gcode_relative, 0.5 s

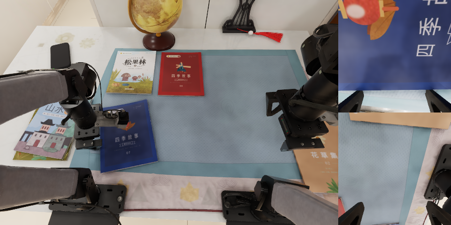R 158 -250 141, 0 0 -100, -99 -10 0, 92. L 183 253 14, -3 6 -100, -97 -24 1, 91. Camera -45 -5 545, 51 5 -86, 5 -100 -2

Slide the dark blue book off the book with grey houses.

T1 G91 G1 X0.0 Y0.0 Z0.0 A0.0 B0.0 C0.0 S92.0
T2 G91 G1 X14.9 Y-34.6 Z0.1 A-0.3 B0.0 C-4.0 S92.0
